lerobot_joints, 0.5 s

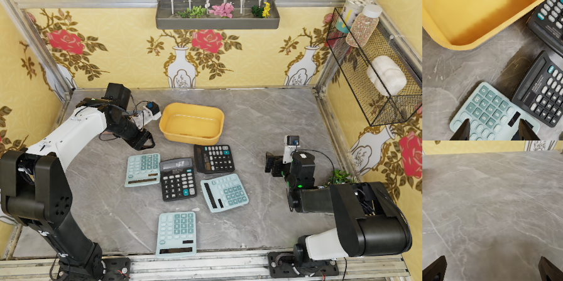R joints 2 84 14 42 0 3, 345 -295 67, 89 2 -46, 0 -100 -5, 93. L joints -12 103 82 -53 20 31, 373 170 136, 20 -38 -90, -72 -68 13, 48. Camera -108 -15 829, 57 -4 -82, -4 -100 2
{"right_j1.pos": 2.2, "right_j2.pos": 83.9, "right_j3.pos": 14.1, "right_j4.pos": 41.6, "right_j5.pos": 0.2, "right_j6.pos": 3.0, "right_grip.pos": 100, "left_j1.pos": -11.9, "left_j2.pos": 102.8, "left_j3.pos": 82.0, "left_j4.pos": -53.3, "left_j5.pos": 19.8, "left_j6.pos": 30.6, "left_grip.pos": 52}

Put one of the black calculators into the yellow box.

{"right_j1.pos": 2.2, "right_j2.pos": 83.9, "right_j3.pos": 14.1, "right_j4.pos": 41.6, "right_j5.pos": 0.2, "right_j6.pos": 3.0, "right_grip.pos": 100, "left_j1.pos": -16.6, "left_j2.pos": 117.8, "left_j3.pos": 101.7, "left_j4.pos": -74.2, "left_j5.pos": 21.6, "left_j6.pos": 42.1, "left_grip.pos": 51}
